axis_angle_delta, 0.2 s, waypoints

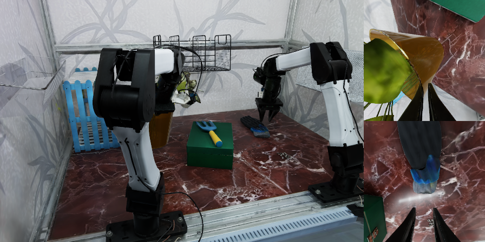R 411 -282 95, 10 -2 -99, -25 -97 0, 31. L 311 219 220, 60 14 -78, -79 -1 -61, 12. Camera -469 337 530, 88 -23 -40, -26 -97 0

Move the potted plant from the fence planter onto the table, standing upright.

right position: 0.0 0.0 0.0; rotation: -0.41 -0.43 0.80 0.5; gripper: 3.0
left position: -5.7 4.5 -1.0; rotation: -0.29 0.02 0.96 6.0; gripper: 0.8
